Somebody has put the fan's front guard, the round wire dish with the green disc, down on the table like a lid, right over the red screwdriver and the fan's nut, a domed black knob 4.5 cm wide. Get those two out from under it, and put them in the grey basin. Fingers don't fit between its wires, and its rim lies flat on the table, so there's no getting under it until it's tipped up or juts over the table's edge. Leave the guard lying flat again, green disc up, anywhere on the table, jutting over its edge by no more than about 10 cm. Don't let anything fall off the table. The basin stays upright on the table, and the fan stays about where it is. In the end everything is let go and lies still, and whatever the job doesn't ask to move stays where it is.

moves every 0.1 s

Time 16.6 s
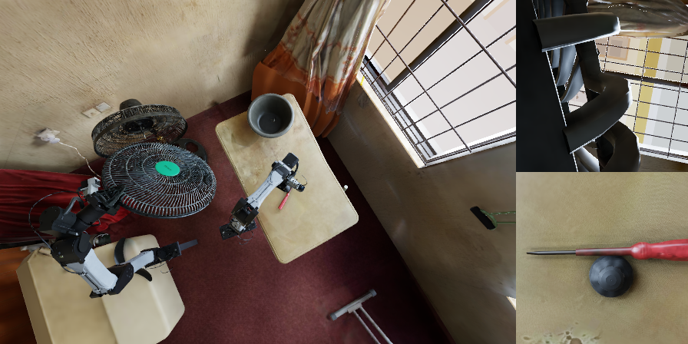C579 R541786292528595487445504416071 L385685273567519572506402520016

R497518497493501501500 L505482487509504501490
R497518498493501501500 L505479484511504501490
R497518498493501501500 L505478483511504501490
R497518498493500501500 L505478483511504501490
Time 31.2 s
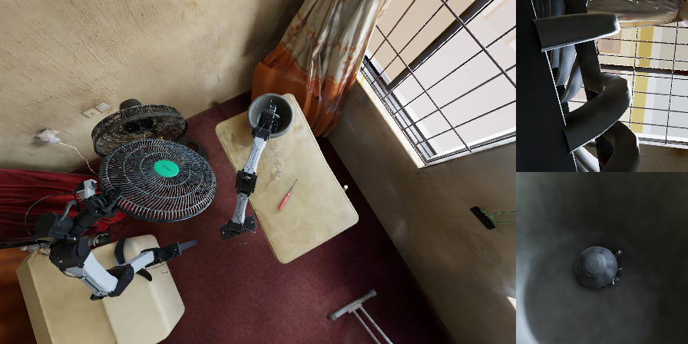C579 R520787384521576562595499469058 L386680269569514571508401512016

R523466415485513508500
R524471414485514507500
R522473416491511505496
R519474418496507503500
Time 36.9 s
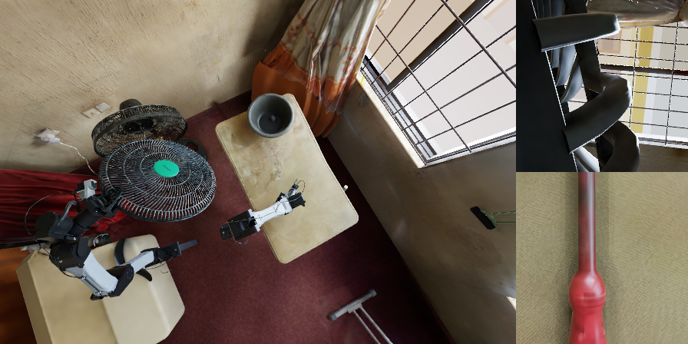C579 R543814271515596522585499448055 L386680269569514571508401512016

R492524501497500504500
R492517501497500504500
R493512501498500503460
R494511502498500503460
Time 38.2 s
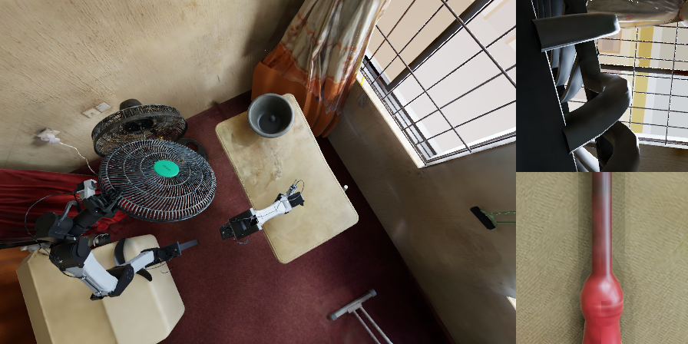C579 R539816270508598518586503448021 L386680269569514571508401512016

R503437521
R507431545507499491490
R506434563511498487490
R496446573512497490490
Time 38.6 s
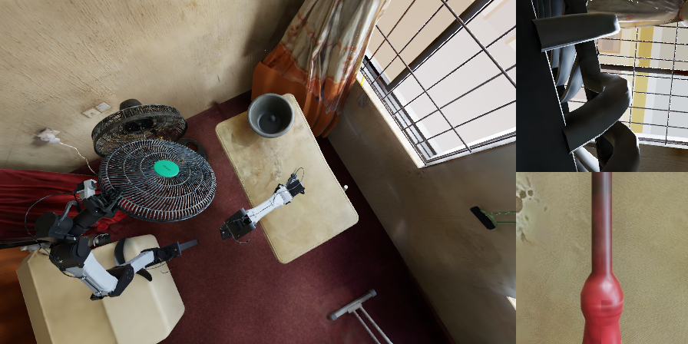C579 R539799286511596524589501453021 L386680269569514571508401512016

R491453575512498493490
R490457577512499494490
R490462577511500496490
R490465577510500496490
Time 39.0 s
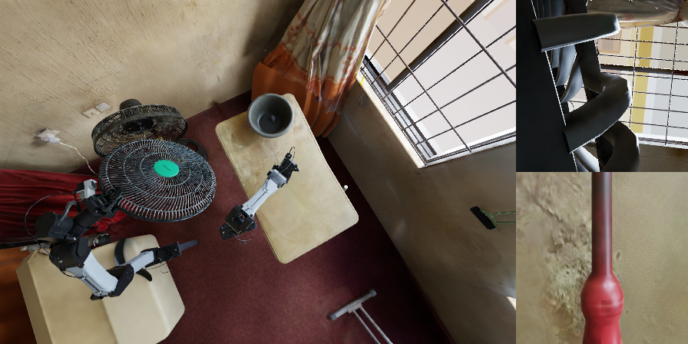C579 R534786312515592537592501460021 L386680269569514571508401512016

R492464577511500496490
R492463577511500495490
R492462577511500495490
R491466577510499494490
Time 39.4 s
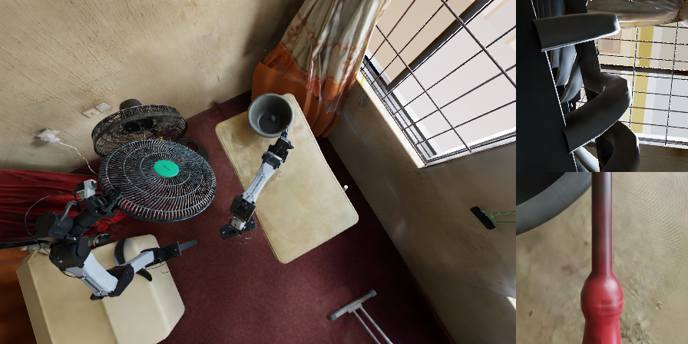C579 R530777336516586548594502465021 L386680269569514571508401512016

R490470577510499494490
R491482574510499494490
R492492570511500495490
R493503565511501495490
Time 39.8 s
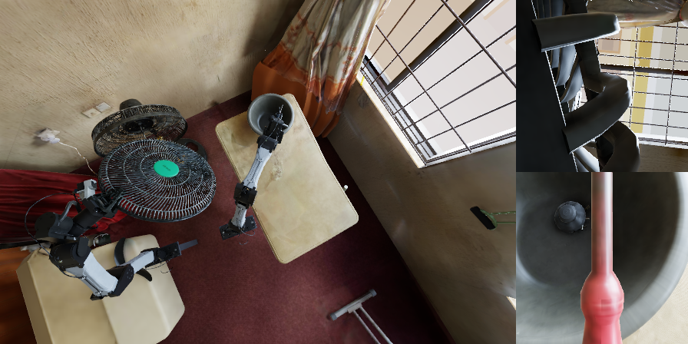C579 R524772365517578560596501471021 L386680269569514571508401512016

R494508564512501495490
R493512562512501495490
R493514561512501495490
R494511550510501496490
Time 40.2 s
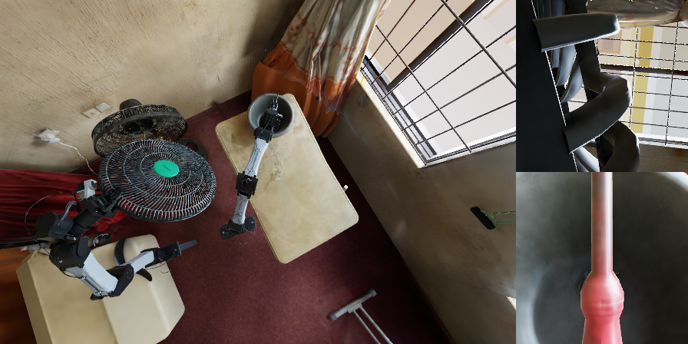C579 R521779386518570569596501473021 L386680269569514571508401512016

R496507540508502496490
R501497523506502497490
R504489512505503497490
R505485506505503497490
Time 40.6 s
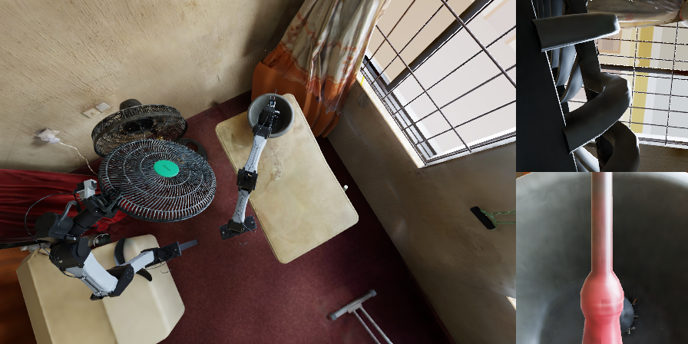C579 R519783393519567571597501474021 L386680269569514571508401512016

R505485505504503497490
R504488503503502498490
R503489503503502498490
R503491502502502498490
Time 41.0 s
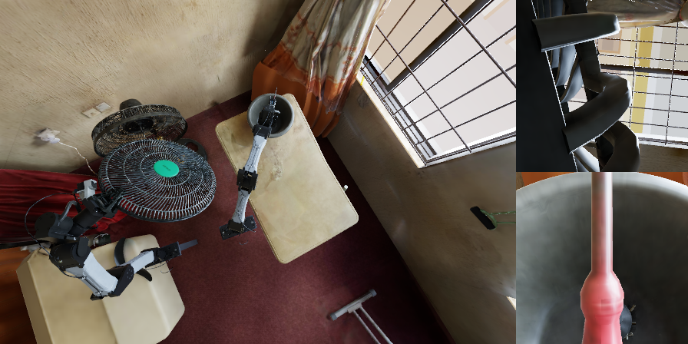C579 R520782393519566572596501474021 L386680269569514571508401512016

R503491502502502498490
R503491502502502498490
R503491502502502498490
R503491502502502498490
R502491502502502499490
R501494502
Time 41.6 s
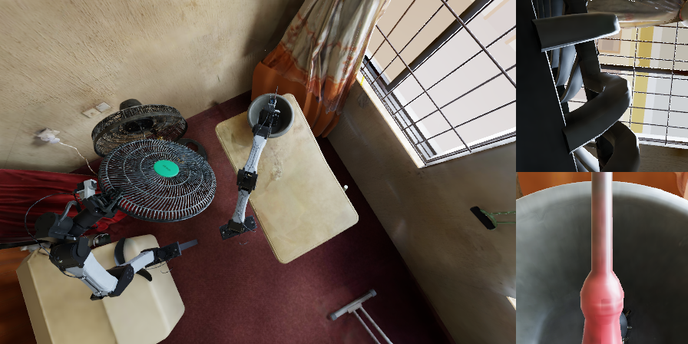C579 R521780394521565573596500472021 L386680269569514571508401512016

hold
R499502500
R499503500
R499504500
R499503500
R499503500
R499503500
R499503500
R499503500
R499503500
R499515499497500501490
R499527499494500502490
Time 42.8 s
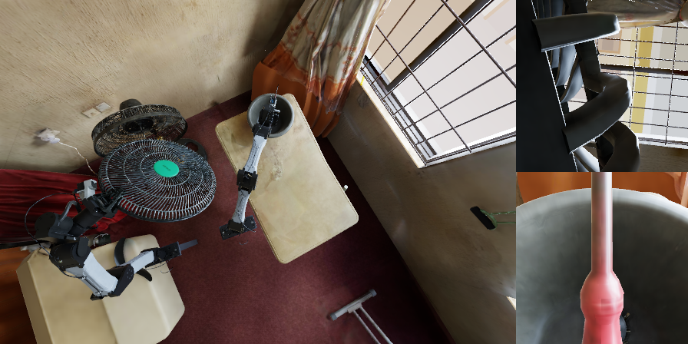C579 R521779394522564573596500472021 L386680269569514571508401512016

R498544497489500503490
R498558496486500504490
R498554497488500504490
R498542498491500503490
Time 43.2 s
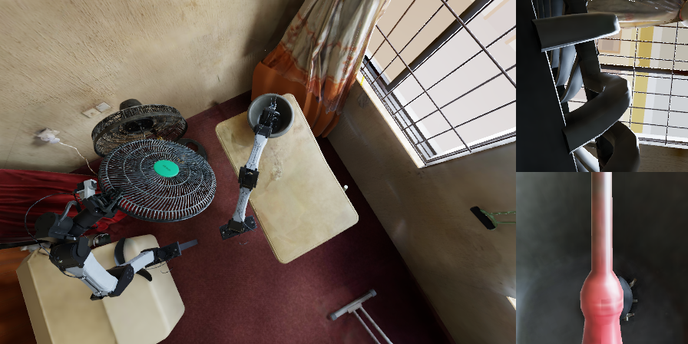C579 R520796392519575563596500472021 L386680269569514571508401512016

R499525499494500502490
R499516501497500501490
R499514501498500500490
R499517500497500501490
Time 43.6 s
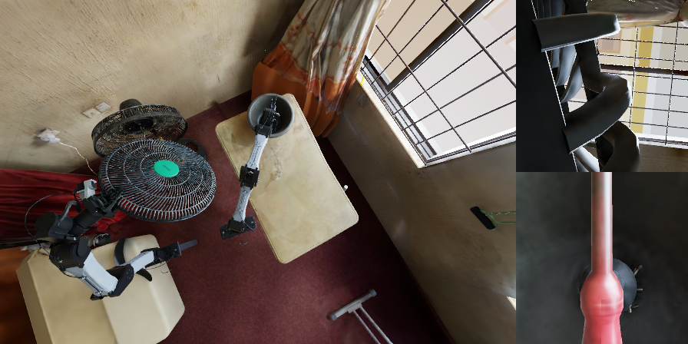C579 R520801392518578561596500472021 L386680269569514571508401512016

R499516500
R498514500
R498509499498500501526
R498505499499500500526
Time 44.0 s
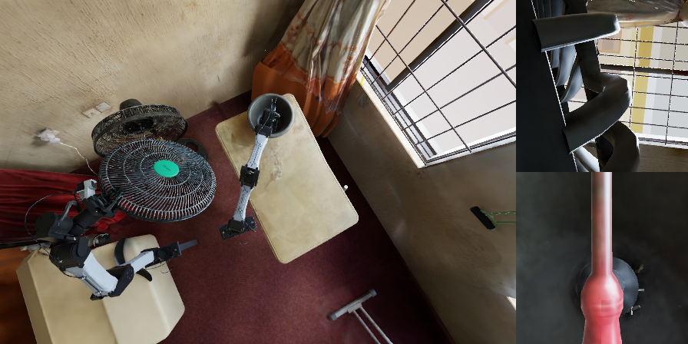C579 R520803392518578560596500472035 L386680269569514571508401512016

R498507499498500500520
R498507498
R498507498
R498508499
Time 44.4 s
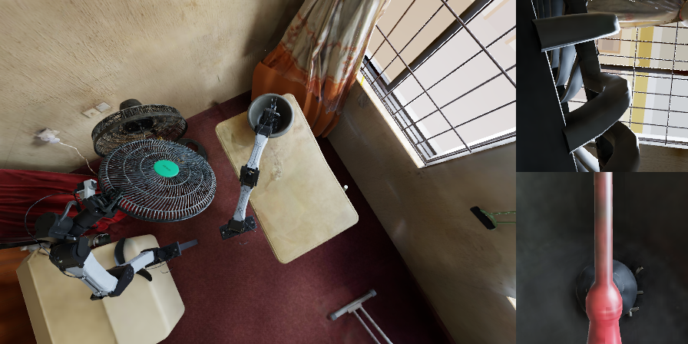C579 R521803393518578560596500471045 L386680269569514571508401512016

R498509498
R498509498
R498510498
R498510498
R498510498
R498510498
R498510498
R498510498
R498510498
R498510498
R498510498
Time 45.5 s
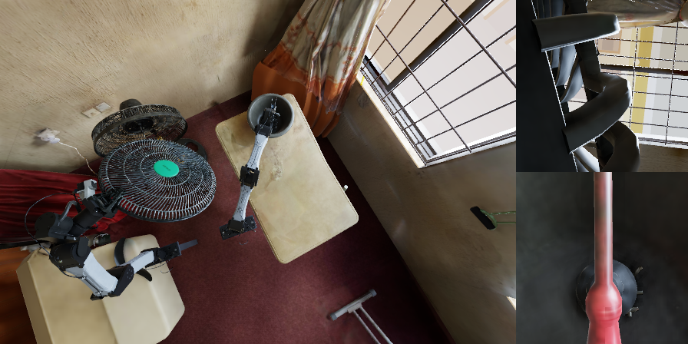C579 R521803393518578560596500471045 L386680269569514571508401512016

R498509498
R498506499
R499503499
hold
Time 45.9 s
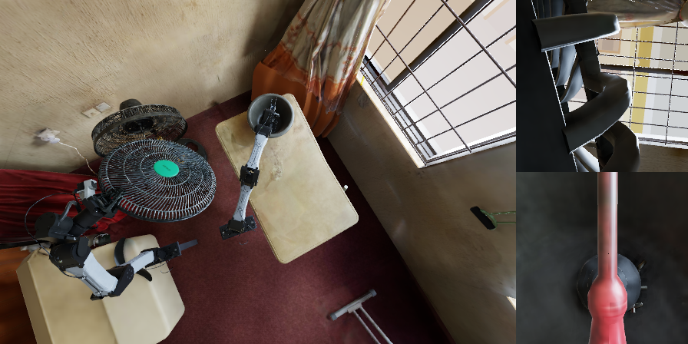C579 R520805392518579559596500472045 L386680269569514571508401512016

hold
hold
hold
hold
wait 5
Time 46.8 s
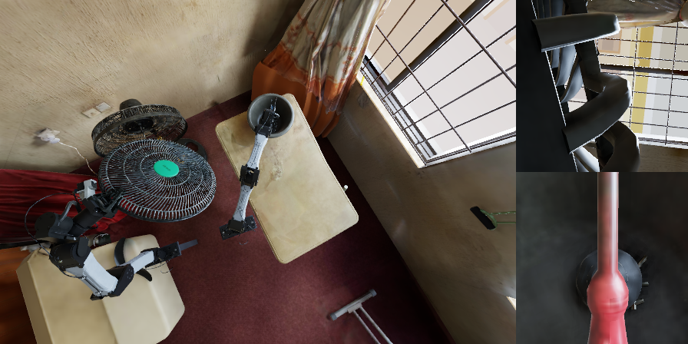C579 R520806392517580558596500472045 L386680269569514571508401512016

R500497501
R500497501
R500497501
R500482502505500499500
R501467504508500498500
R502440500513500497500
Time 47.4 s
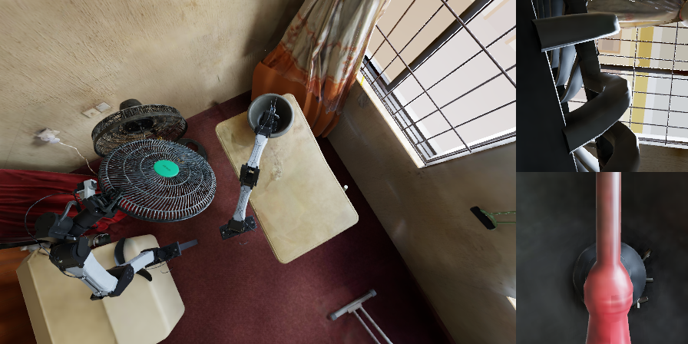C579 R520809392518579558596500472045 L386680269569514571508401512016

R504407501520500494500
R512400479514503496500
R520410458505507500500
R528437436496510503500
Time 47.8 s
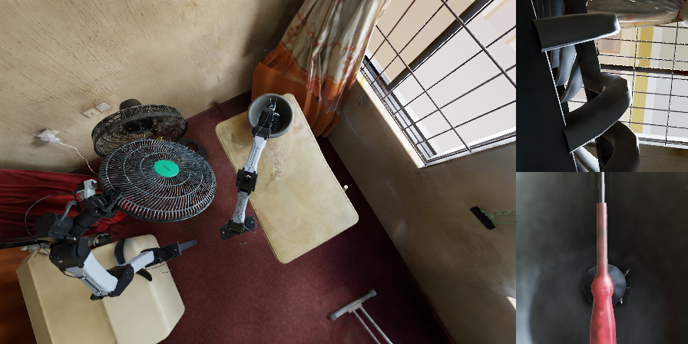C579 R520785385520574564595500470045 L386680269569514571508401512016

R540458422492513505500
R544470414489515506500
R542469414489515506500
R539469416491515505500
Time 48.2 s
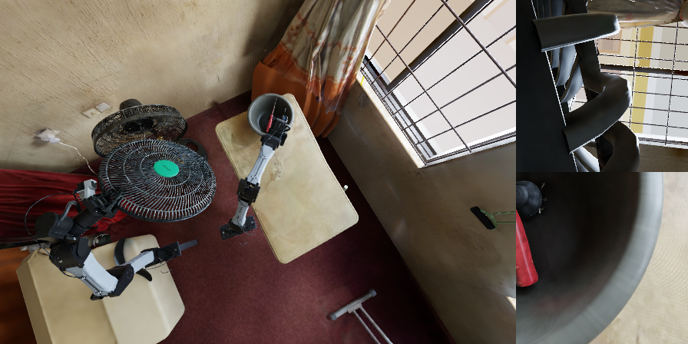C579 R532780357522586546590500456045 L386680269569514571508401512016

R538470417493515504500
R539476413496518503500
R540481410498521503500
R539487408499523503500
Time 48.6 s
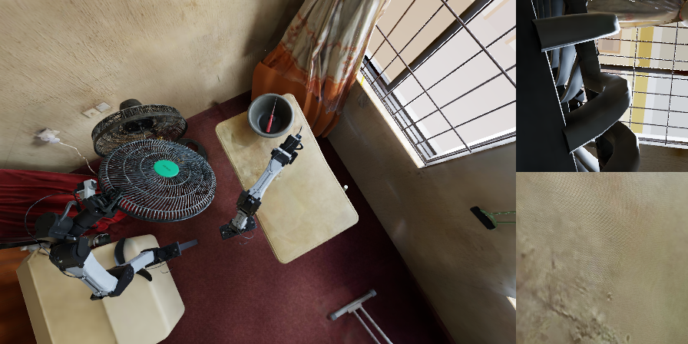C579 R545777328526591534579500439045 L386680269569514571508401512016

R539490409499524503500
R537493409498524503500 L511503506501502499490
R535494409498524504500 L522507512502504498490
R532494407498524504500 L541515521501506496490
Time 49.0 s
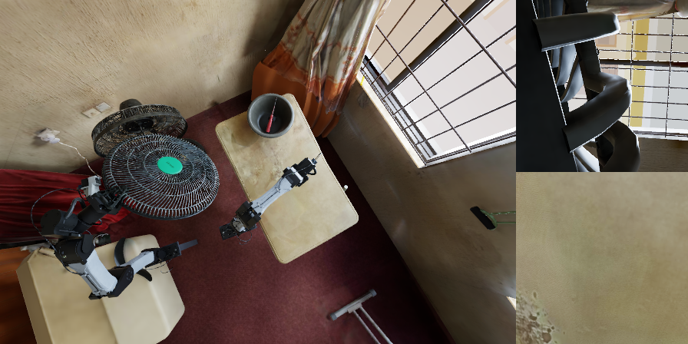C579 R558778298528593522559501420045 L391681273572510568508401507016

R529494406498525503500 L553521525499507494490
R524494406499525503500 L560523529499508493490
R520494406499524503500 L561524532499506492490
R516494405500525502500 L563527535499506493490
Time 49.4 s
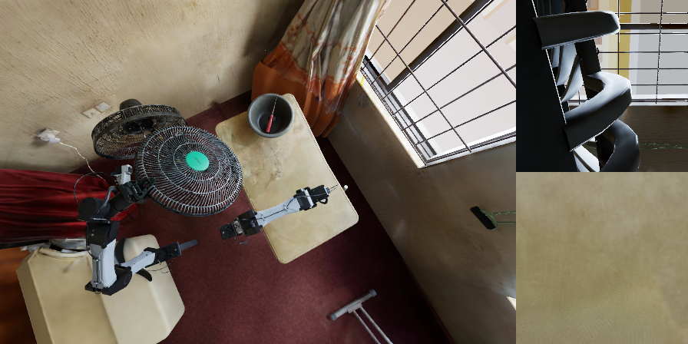C579 R568779267528596510532501405045 L414686280583501556502400499016

R512494405500525502500 L565534537497506493490
R506493405500525503500 L567540534497506494490
R503493405500524503500 L568540527497506494490
R504493411501523501500 L568539517498505495490
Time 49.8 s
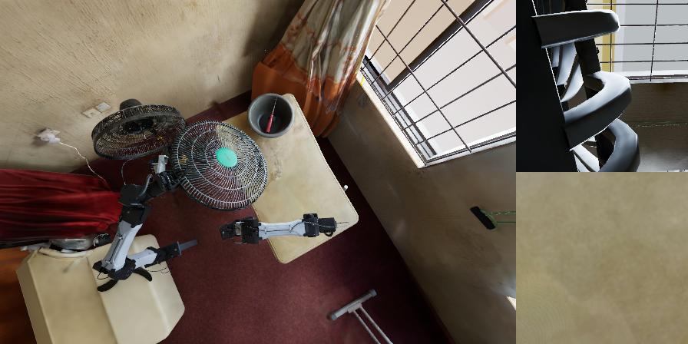C579 R570780234524597501501500400045 L439697289589494545495400497016

R507492416500522500500 L568538510498504495490
R507494435500517501500 L568538502499503495490
R506498450500512502500 L567540499499502496490
R504497473500506500500 L567542496499502496490
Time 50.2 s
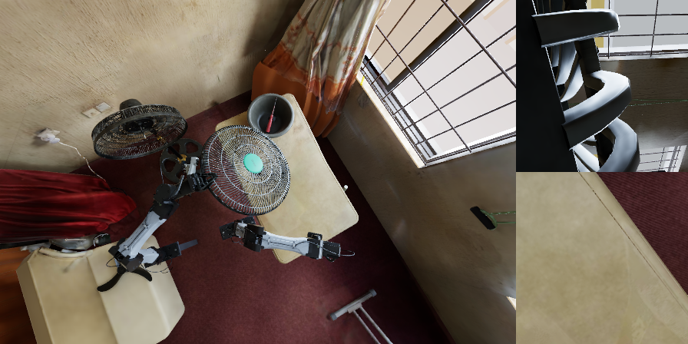C579 R571780214521598496481500402045 L464709287593489535490401495016

R504495485 L566542494499502496490
R503493493 L562543494499502496490
R503493494 L558544495500502496490
R503493494 L543546500
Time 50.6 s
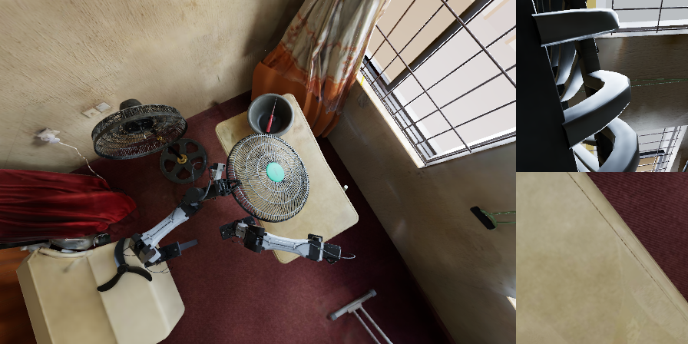C579 R571781212521598496480500402045 L486725282595485527486401495016

R503493494 L530546504499497499490
R503493494 L515538508499495499490
R502495494 L507532509499494499490
R501496495 L502519508499495499490
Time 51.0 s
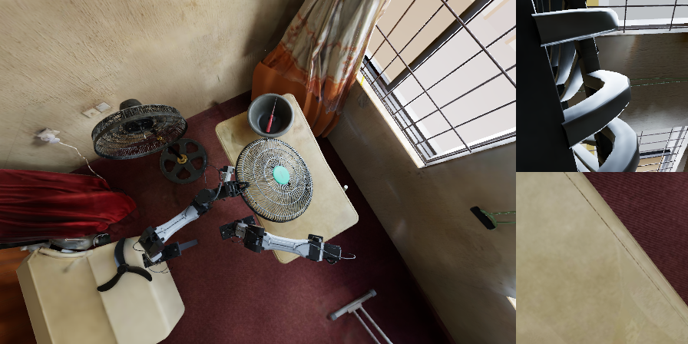C579 R572780212522598496481500402045 L492738283595485527486401496016

R501496495 L501509505500496499490
R501496495 L500501503500496498490
R501496495 L500498502501497498490
R501496495 L500499502500497498490
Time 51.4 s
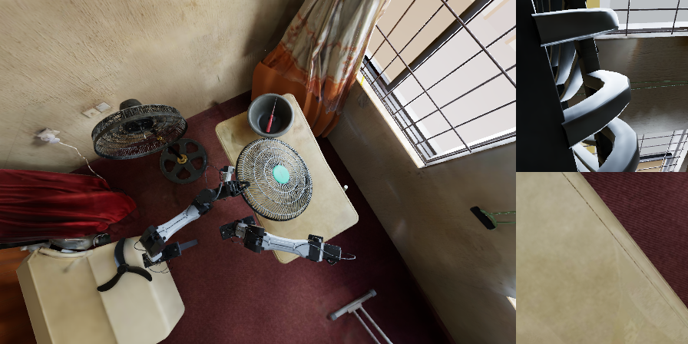C579 R572779212522597495480500402045 L492739284595485528486401496016

R501497496 L500499501500497499490
R501498499 L500500501500497499490
L500500502500497499490
L500500501500497499490
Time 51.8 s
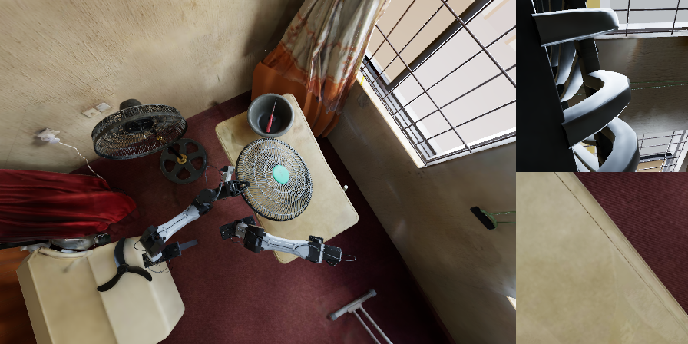C579 R572778211523597495480500402045 L492739284595485528486401496016

L500499501500497499490
L500499502500497499490
L500499501500497499490
L500499501500497499490
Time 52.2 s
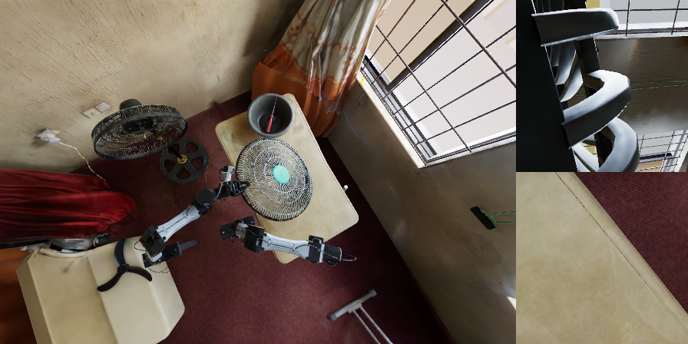C579 R572779211522597495480500402045 L492739284595485528486401496016

L500499501500497499490
L500499501500497499490
L498513503500497499490
L497526505
L496544509
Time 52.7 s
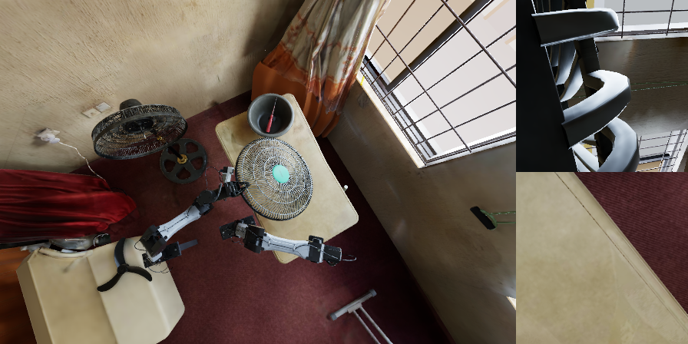C579 R572779211522597495480500402045 L492742283594482529483402493016

L495557512
L493564512497499502490
L490564512497500503490
L481561510497501504490
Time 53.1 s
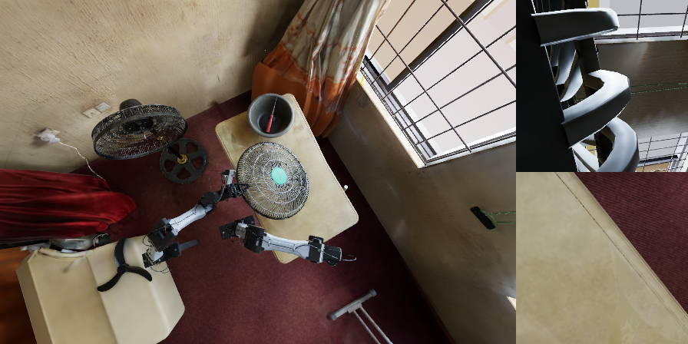C579 R572779211522597495480500402045 L490761285594483530484401494016

L474558507497503505490
L471561504496505507490
L471575504494505510490
L472587510491507514515
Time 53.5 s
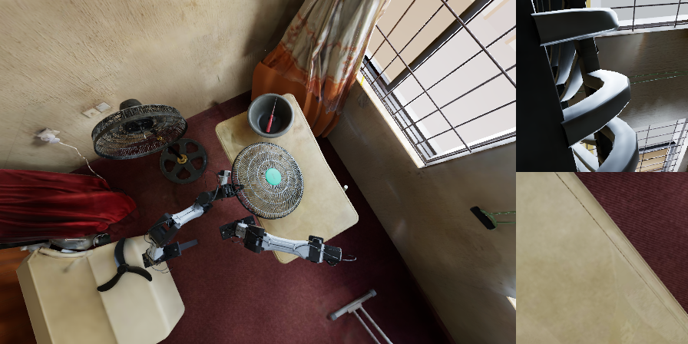C579 R572779211522597495480500402045 L482769285594479525481402490017

L473600515488508518515
L473608519487508520539
L476590515491510516528
L483570511495512512529
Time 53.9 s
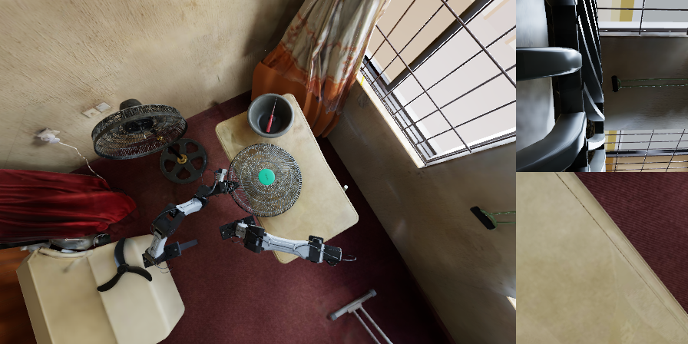C579 R572779211522597495480500402045 L474797292597499522498400502062

L488559513497513510517
L491549512499511507519
L491544510499510505512
L493542506499507504512
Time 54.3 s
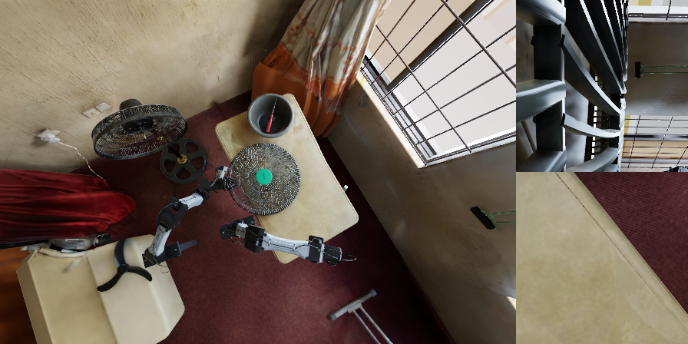C579 R572779211522597495480500402045 L472810297599504514504400502087

L494542504498505503507
L494536500497504503500
L494528499496503503500
L481517498497502504500
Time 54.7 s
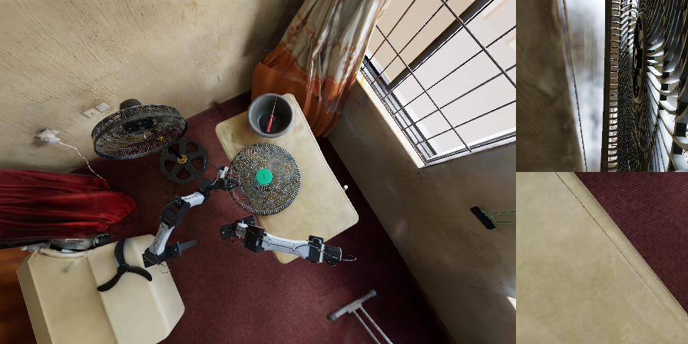C579 R572779211522597495480500402045 L471816298599505512505400502091

L469513498497502505500
L451510495497501507500
L441499494498501508500
L452468495501502501500
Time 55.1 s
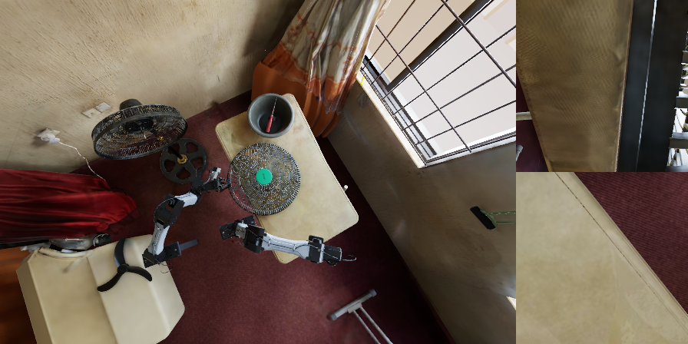C579 R572779211522597495480500402045 L457819297598512513511401506091

L467446495503503494500
L482448492502504492500
L488462490497505494500
L491485491493504498500
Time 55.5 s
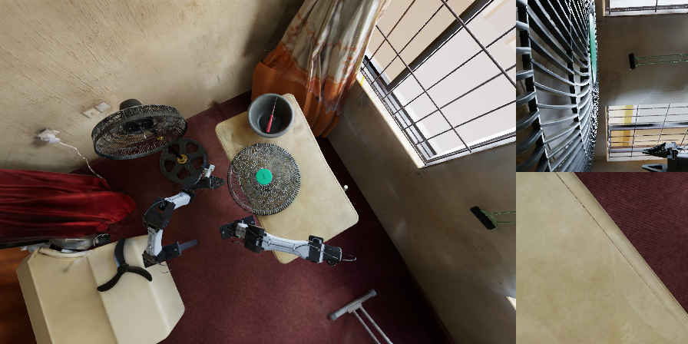C579 R572779211522597495480500402045 L452802297599502512503400497091

L491498493492503500500
L492503495493502501500
L492503496494501501500
L492503497495501501500
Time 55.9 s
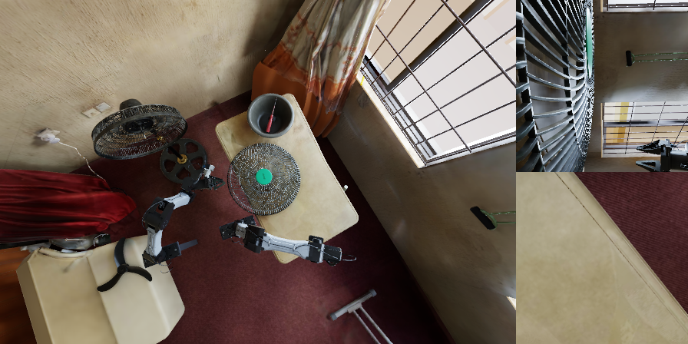C579 R572779211522597495480500402045 L452801297599502511502400499091

L492502497495501501500
L493502497495501501500
L493502497495501501500
L493502497496501501500
L493502497496501501500
L493502497496501501500
L493502497496501501500
L493502497496501501500
L493502497496501501500
L494501498496501501500
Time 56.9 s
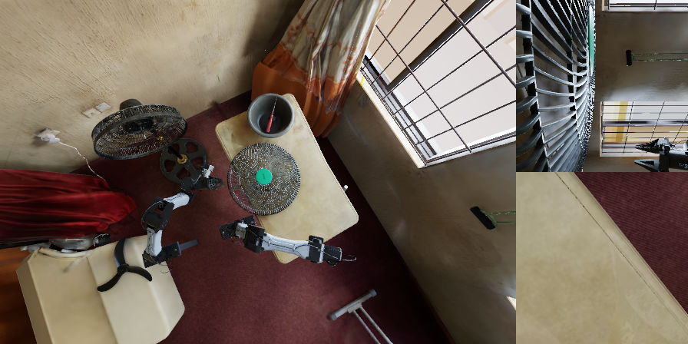C579 R572779211522597495480500402045 L451801296599502511502400501091

L496500499
L498501499
L499502498
L499502499
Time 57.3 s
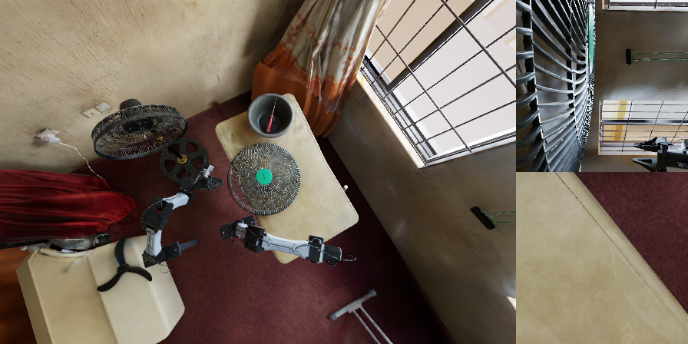C579 R572779211522597495480500402045 L450801296599503510502400502091

L499502499
hold
hold
hold
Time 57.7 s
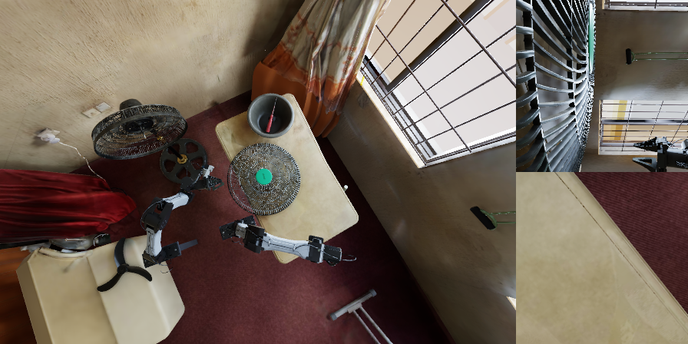C579 R572779211522597495480500402045 L450801296599503510502400502091

done
